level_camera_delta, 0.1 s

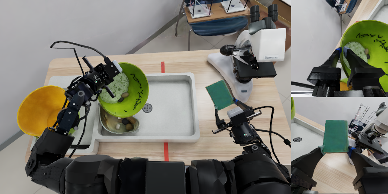R 226 660 278, -26 21 94, 90 -30 31, 55. L -184 578 401, 27 55 79, 49 63 -60, 5. Camera 864, -8 90 43, 100 9 0

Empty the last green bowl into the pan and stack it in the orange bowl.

R500500500500500500458 L476494489503508517495
